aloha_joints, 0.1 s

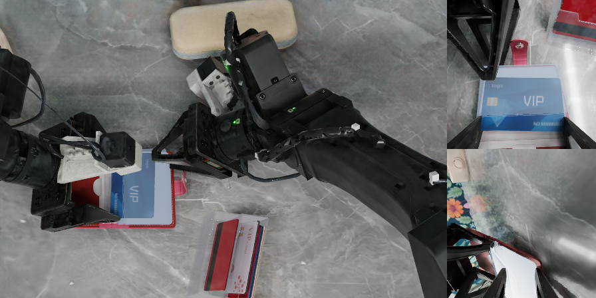R joints 29 135 95 -16 -44 47, 416 55 26, 0 80 -60, -8 -60 -80, 33. L joints -10 121 82 -45 40 80, 381 130 39, -3 -64 -77, -100 4 0, 85. Camera 156 1 752, 34 -2 -94, -6 -100 0
[-0.174, 2.103, 1.432, -0.779, 0.692, 1.390, 0.89, 0.509, 2.353, 1.660, -0.288, -0.771, 0.819, 0.34]

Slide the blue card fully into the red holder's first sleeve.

[-0.122, 2.147, 1.405, -0.732, 0.787, 1.447, 0.84, 0.507, 2.300, 1.677, -0.308, -0.789, 0.801, 0.33]
